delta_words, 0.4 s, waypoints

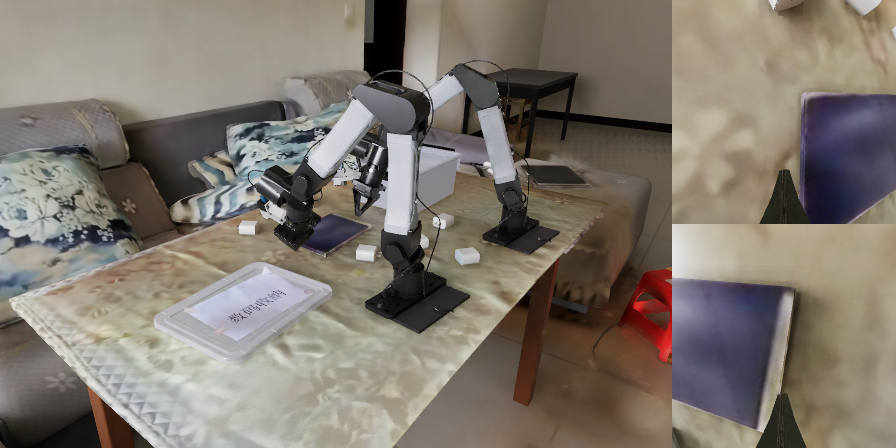R 64 521 1320, -35 93 -9, 47 26 84, 0. L -98 525 1127, -12 80 59, 59 -42 69, 0. Camera 553, 0 39 92, 100 0 0

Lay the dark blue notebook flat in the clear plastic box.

R left 1 down 9 away 1 tipaway 0 L left 2 down 5 away 4 cw 1 tipleft 1
